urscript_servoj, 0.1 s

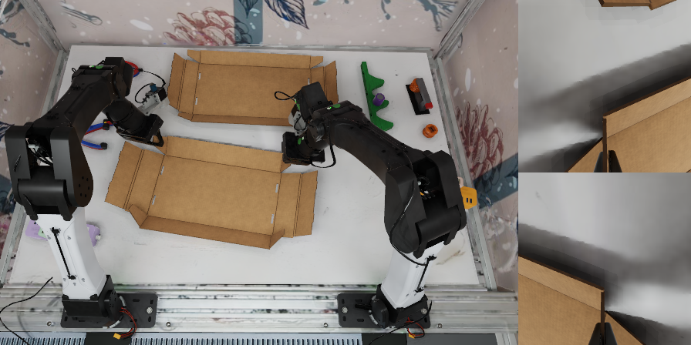R joints 24 114 82 -45 -17 22, 355 -96 48, 6 36 -93, 5 -93 -36, 2. L joints -1 126 99 -66 21 20, 402 234 44, -7 -37 -93, -34 -87 37, 2. Camera -12 -4 847, 38 -2 -92, 0 -100 2
servoj([0.4170, 1.9910, 1.4238, -0.7807, -0.3015, 0.3924]) # right
rq_move(248) # right
servoj([-0.0090, 2.1955, 1.7274, -1.1517, 0.3750, 0.3504]) # left
rq_move(248) # left

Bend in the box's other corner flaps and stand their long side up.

servoj([0.4162, 1.9926, 1.4248, -0.7904, -0.2998, 0.3843]) # right
rq_move(255) # right
servoj([-0.0088, 2.1939, 1.7363, -1.1563, 0.3662, 0.3558]) # left
rq_move(255) # left
